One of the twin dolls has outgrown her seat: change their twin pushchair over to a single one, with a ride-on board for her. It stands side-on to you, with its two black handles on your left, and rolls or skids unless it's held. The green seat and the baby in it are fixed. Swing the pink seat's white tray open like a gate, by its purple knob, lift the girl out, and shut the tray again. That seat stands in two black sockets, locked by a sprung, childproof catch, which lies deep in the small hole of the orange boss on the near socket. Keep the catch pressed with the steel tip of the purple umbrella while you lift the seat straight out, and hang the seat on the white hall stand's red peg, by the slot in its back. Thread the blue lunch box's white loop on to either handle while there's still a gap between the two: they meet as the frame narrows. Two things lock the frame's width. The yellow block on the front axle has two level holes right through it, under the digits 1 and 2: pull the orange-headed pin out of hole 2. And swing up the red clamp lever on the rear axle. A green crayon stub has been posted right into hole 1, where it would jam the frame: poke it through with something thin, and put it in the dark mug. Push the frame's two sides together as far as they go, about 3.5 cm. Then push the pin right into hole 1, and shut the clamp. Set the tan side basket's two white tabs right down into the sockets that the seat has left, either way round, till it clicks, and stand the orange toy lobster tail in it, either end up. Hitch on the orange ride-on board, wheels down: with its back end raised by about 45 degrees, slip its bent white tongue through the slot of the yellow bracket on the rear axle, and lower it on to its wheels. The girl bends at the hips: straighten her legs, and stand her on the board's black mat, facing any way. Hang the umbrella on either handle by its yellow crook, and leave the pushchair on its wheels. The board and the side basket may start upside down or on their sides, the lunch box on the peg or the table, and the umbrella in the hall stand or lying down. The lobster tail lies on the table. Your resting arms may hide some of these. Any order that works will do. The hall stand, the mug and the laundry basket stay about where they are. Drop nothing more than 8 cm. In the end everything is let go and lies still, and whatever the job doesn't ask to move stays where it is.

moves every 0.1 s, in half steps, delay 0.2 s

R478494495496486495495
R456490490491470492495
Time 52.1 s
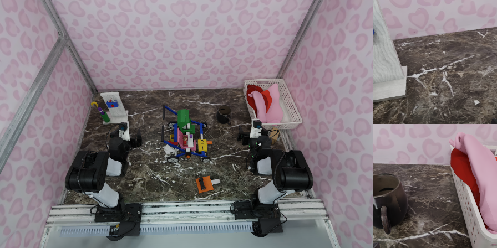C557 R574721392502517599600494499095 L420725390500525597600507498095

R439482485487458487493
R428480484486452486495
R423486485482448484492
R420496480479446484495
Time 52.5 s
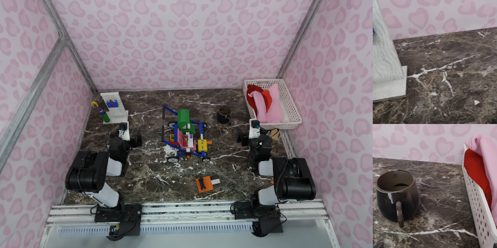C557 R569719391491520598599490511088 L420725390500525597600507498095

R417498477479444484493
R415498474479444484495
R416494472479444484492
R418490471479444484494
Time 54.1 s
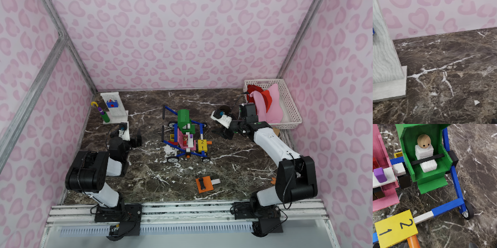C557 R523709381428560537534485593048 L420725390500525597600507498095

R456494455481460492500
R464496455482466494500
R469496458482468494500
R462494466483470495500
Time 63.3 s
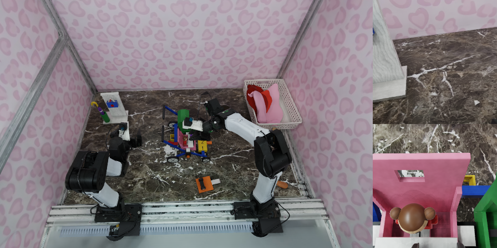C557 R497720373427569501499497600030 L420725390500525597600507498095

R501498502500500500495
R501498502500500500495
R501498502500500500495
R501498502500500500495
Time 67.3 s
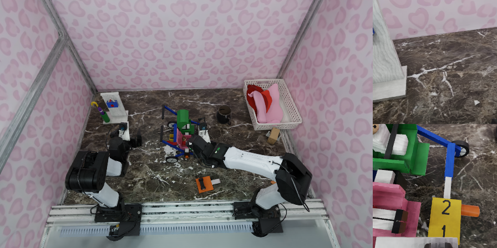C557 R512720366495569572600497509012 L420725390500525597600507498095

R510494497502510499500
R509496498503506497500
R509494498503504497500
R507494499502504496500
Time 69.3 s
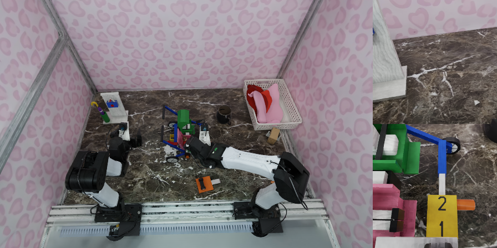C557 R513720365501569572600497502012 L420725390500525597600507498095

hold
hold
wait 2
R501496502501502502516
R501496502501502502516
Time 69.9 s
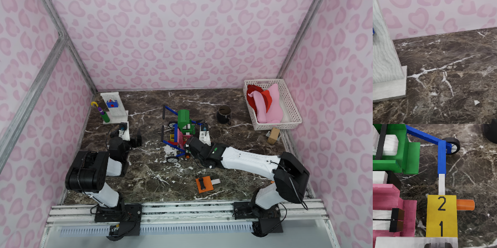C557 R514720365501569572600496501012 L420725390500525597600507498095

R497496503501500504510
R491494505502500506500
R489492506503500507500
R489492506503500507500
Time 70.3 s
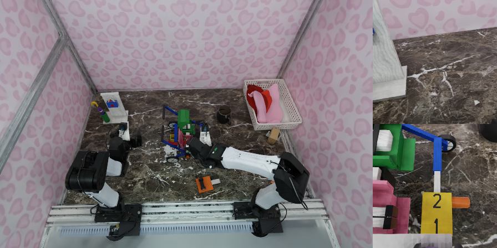C557 R515720364503570572600494501028 L420725390500525597600507498095

R491478492503500507500
R490464478503500507500
R490454472502500509500
R493450472503502510500
R498460478505504509500
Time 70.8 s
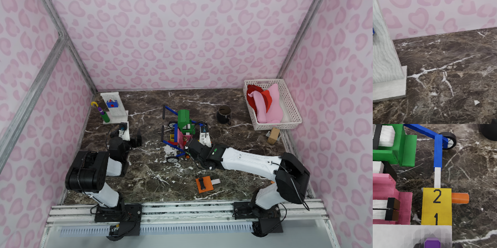C557 R514719362503570571600493503028 L420725390500525597600507498095

R501468482503506507500
R498478488503506507500
R496478495503506510500
R496482501503504510500
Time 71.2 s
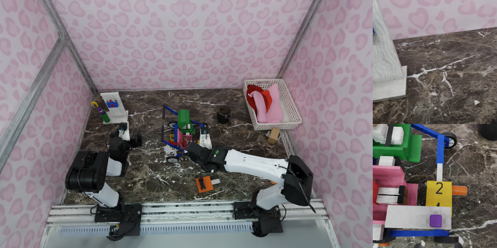C557 R514714357503570571600493503028 L420725390500525597600507498095

R494484505503504510500
R489484506506502511500
R489484506506502511500
R489486506504502512500
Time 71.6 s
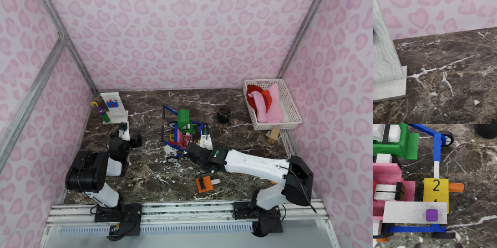C557 R515713356504570571600492502028 L420725390500525597600507498095

R489486506504502512500
R489486506504502512500
R488486507504502512500
R489486506504502512500
R488486507504502512500
R489488506504502512500
R488488507504502512500
R488488507504502512500
R488486507504502512500
R489488506503502510500
R489488506504502512500
R488488507504502512500
R488486507504502512500
R488488507504502512500
R488488507504502512500
R488488507504502512500
R488488507504502512500
R488488507504502512500
R489488506503502510500
R491490505503502507500
R494494505
R495496504
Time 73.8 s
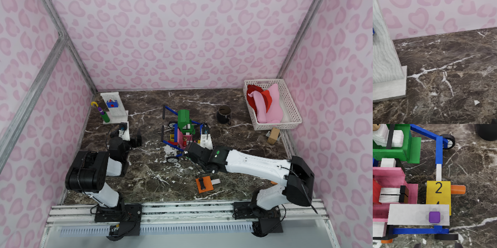C557 R514712357502569572600495502028 L420725390500525597600507498095

R495496504
R495496504
R497496503
R487486513500484500508
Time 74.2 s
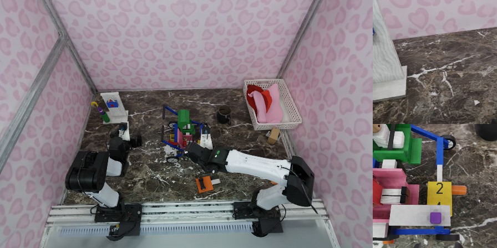C557 R514712357502569572600496502028 L420725390500525597600507498095

R478478523496468498508
R469472528495454497509
R461472529493446495505
R458478521492438493506
R456484515491434495500
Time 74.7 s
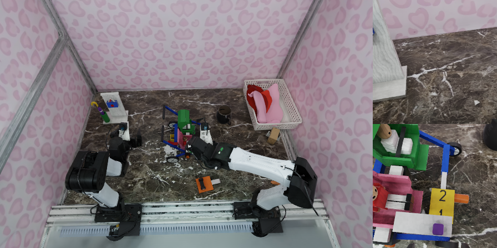C557 R513709360495570572599494512039 L420725390500525597600507498095

R458490511491432495500
R458492508491432495500
R458492505492430496500
R460494504492430496500
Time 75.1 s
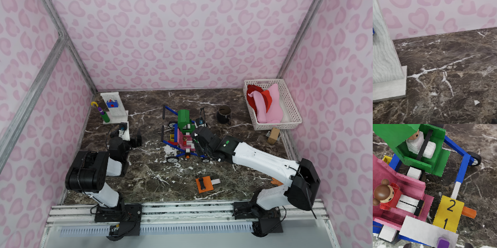C557 R510708364482574565592490537043 L420725390500525597600507498095

R460498504492430496500
R458502503490430498500
R460506501489428496500
R465510498488428494500
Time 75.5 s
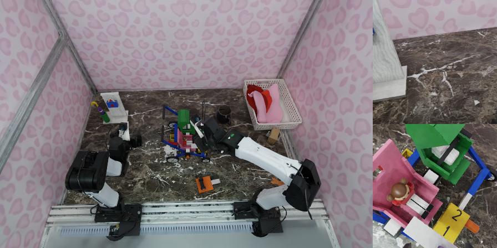C557 R507706366467576556579489561043 L420725390500525597600507498095

R467512494488428494500
R467512491488428494500
R470514488488430494500
R473514489485430494500
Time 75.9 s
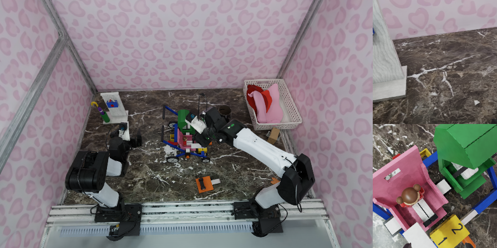C557 R504706368457580542558488581043 L420725390500525597600507498095

R476514489485430494500
R477514488483430495500
R479516484483434495500
R481518479482438497500
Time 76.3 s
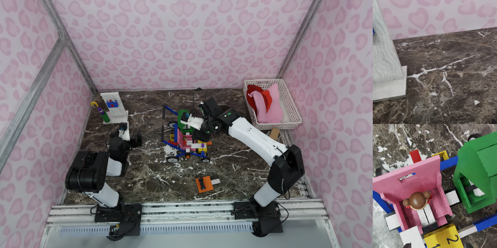C557 R501706370452583527532489594043 L420725390500525597600507498095

R483524475484452500500
R484528474484464503500
R486530473485476504500
R482528481485482504500
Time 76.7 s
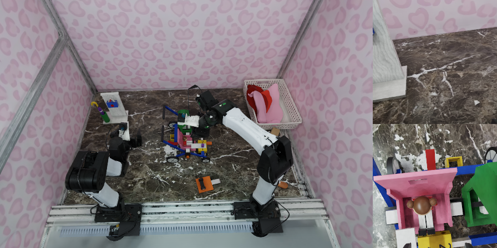C557 R499707370451586513509490599043 L420725390500525597600507498095

R482524484488486504500
R480524485488488504500
R482522487489490506500
R482520487489492506500
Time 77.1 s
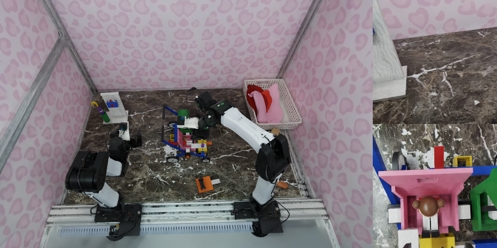C557 R499710370451587509503492600043 L420725390500525597600507498095

R483518485489492506500
R483518485488492507500
R483518485488492507500
R483518485488492507500
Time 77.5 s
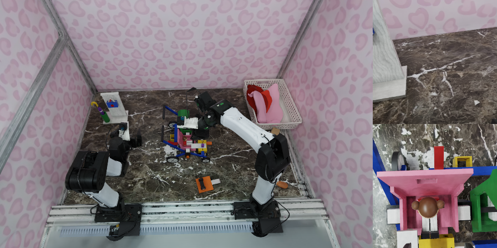C557 R498710370451587509503491600043 L420725390500525597600507498095

R483518485489492506500
R486518486489492506500
R485518484489492506500
R485518484488492504500
R486518486488492504500
R485520484488492504500
R485518484489492506500
R485516484489492506500
R485516484489492506500
R486516486489492506500
R485516484489492506500
R485516484489492506500
R485516484489492506500
R486516486489492506500
R486516486489492506500
R487516484488492504500
R489514486491494505500
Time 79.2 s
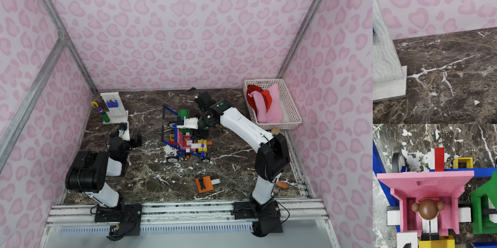C557 R498710370451587508502492600044 L420725390500525597600507498095

R490514488491494505500
R490512488491494505500
R490512488491494505500
R490512488491494505500
R490512488491494505500
R490512488491494505500
R494512489493496503500
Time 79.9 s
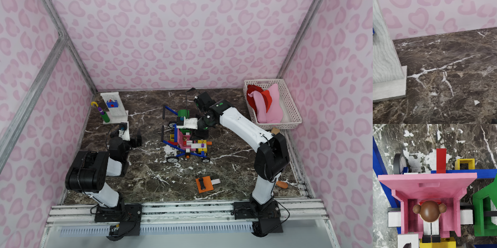C557 R497711369450586507501493600044 L420725390500525597600507498095

R497508493494498502500
R498506494
R499506496
R500506497
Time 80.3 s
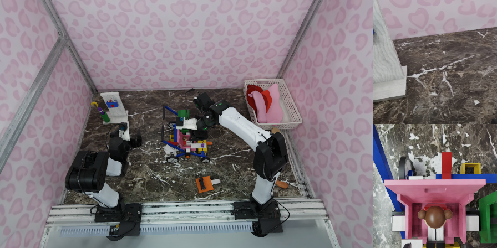C557 R496711368448585503500496600044 L420725390500525597600507498095

R500506497
R502506496
R500506497
R500506497
R502506499
R502506496
R500506497
R502506499
R500506497
R502506496
R502506496
R500506497
R502506496
R503506497
R502506496
R502506496
R503506497
R502506499
R503506497
R503506497
R503506497
R503506497
R497510497499498496500
R493512498501498492500
R492510499501498492500
R496504501502500493500
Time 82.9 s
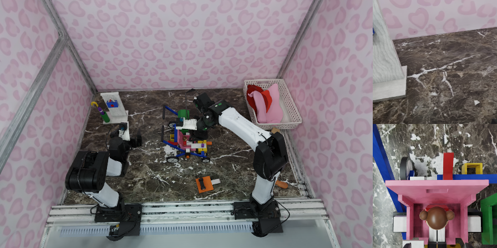C557 R496712368448586502499497600044 L420725390500525597600507498095

R501494507505502496500
R505490509505502496500
R505490509505502496500
R505490509505502496500
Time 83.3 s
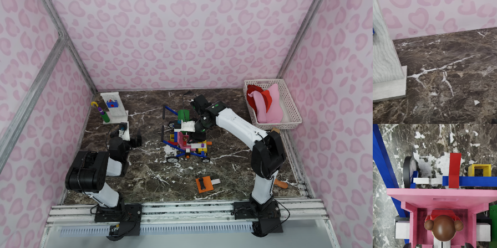C557 R495715367450586500497498600044 L420725390500525597600507498095

R505490509505502496500
R505490509505502496500
R503492507
R504496505
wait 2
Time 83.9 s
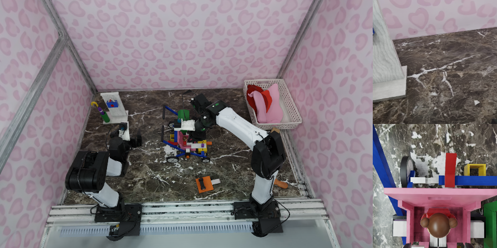C557 R495713368451587502498496600044 L420725390500525597600507498095

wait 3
R494510499
R490518500
R484526500
R482532499
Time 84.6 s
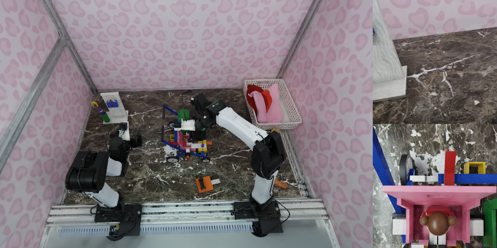C557 R495713368451587502498496600044 L420725390500525597600507498095

R482538497
R486538496
R490532498
R490526498
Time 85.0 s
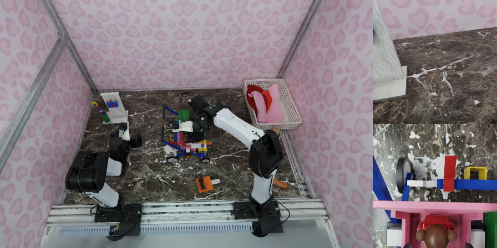C557 R493717368451587502497495600044 L420725390500525597600507498095

R489526499
R490526498
R492528496
R493526495
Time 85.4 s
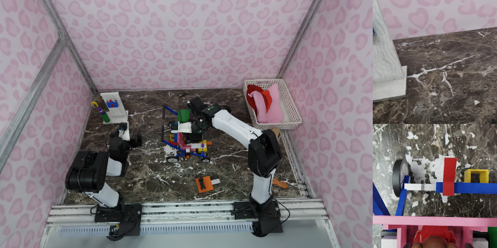C557 R491719368451587503497495600044 L420725390500525597600507498095

R495522494
R495520494
R498518494
R498518494
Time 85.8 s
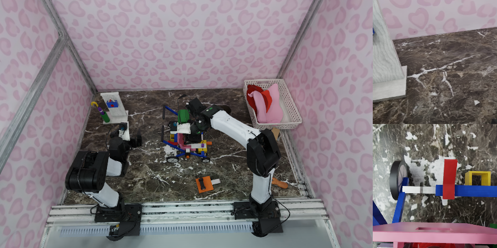C557 R490721368451587503497495600044 L420725390500525597600507498095

R499516493
R499516493
R499516493
R499516493
R499516493
R501514494
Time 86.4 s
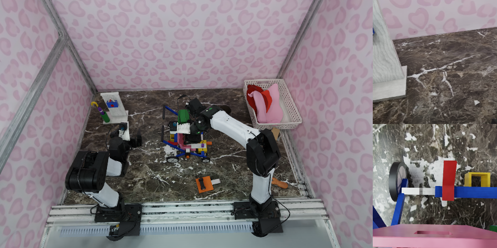C557 R490721369451587503497495600044 L420725390500525597600507498095

R500508497
hold
hold
hold
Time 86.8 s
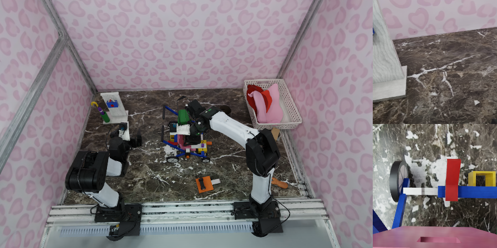C557 R490723368451587502497496600044 L420725390500525597600507498095

hold
hold
hold
hold
hold
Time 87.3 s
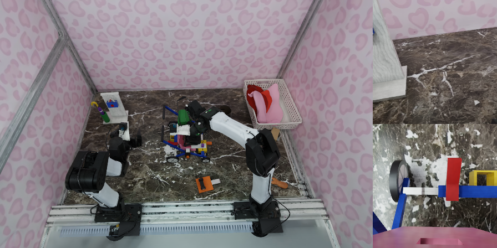C557 R490723368451587502498496600044 L420725390500525597600507498095

R500498500501500502460
R500498500501500502460
R500496500501500502466
R500498500500500500466
R500496500500500500466
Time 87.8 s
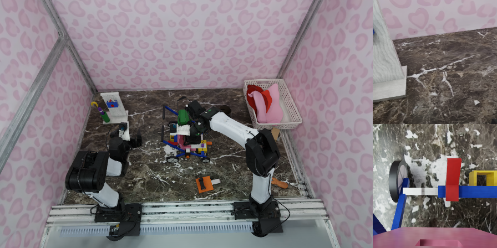C557 R490723368451587502498496600035 L420725390500525597600507498095

R503486500
R503476500
R510458500
R517440499
R525414480503500500490
R533396455503498497490
R541396433505498496490
R544402418501498494490
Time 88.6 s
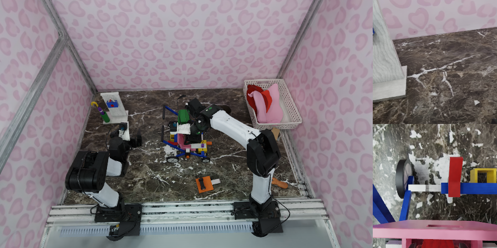C557 R491719367453588502498497600035 L420725390500525597600507498095

R544422408498498491490
R535454436497502493490
R552490450497504493490
R569516458498504494490
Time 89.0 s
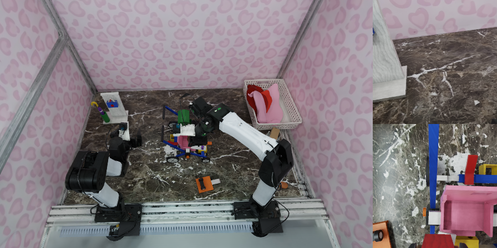C557 R496704355454589503496494600035 L420725390500525597600507498095

R582524455
R555504476
R550502488508500504490
R549514491508498507490
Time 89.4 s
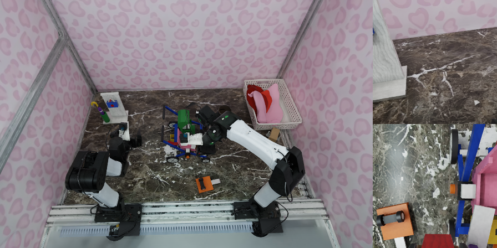C557 R508710346459591500498500600035 L420725390500525597600507498095

R566532483505498503490
R550518488507496505490
R542514489508494507490
R544518488508494509490
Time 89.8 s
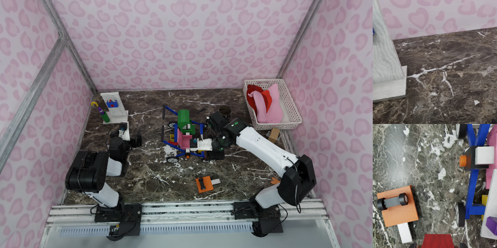C557 R517716343461592500500500600035 L420725390500525597600507498095

R559532481506494508490
R543518483505494509490
R539516484505492509490
R541520485506492511490
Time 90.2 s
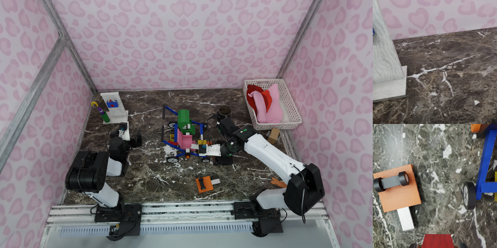C557 R525722341461592502501498600035 L420725390500525597600507498095

R556532478505492509490
R542520482503492507490
R539520481505490509490
R543524480505490509490
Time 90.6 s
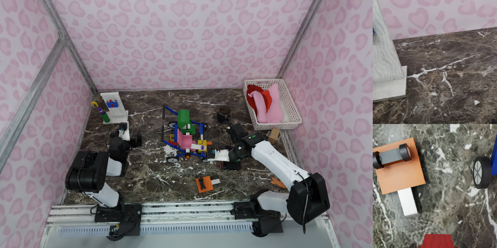C557 R534728338461592502501498600035 L420725390500525597600507498095

R558536474503492507490
R541522477503490507490
R531522481503488507490
R523522484503488507490
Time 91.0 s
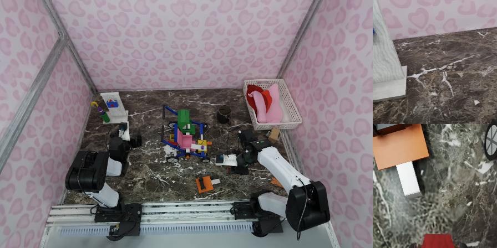C557 R544734336460592503502497600035 L420725390500525597600507498095

R525528483503492507490
R520522487503492507490
R508508494505492509490
R499506498506492508490
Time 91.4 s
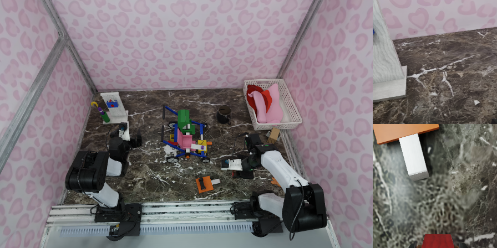C557 R550740333461592502500498600035 L420725390500525597600507498095

R493510498503494507490
R493514495501496507490
R495510497501496507490
R493508498501498507490
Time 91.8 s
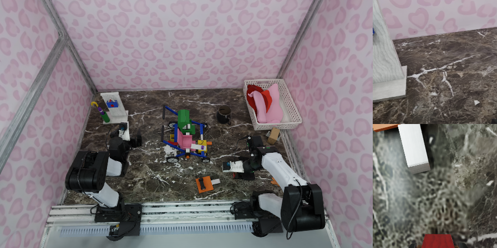C557 R551743333460592503498496600035 L420725390500525597600507498095

R493510498501498507490
R493510498499498506490
R493506498499498506490
R493502498501498507490
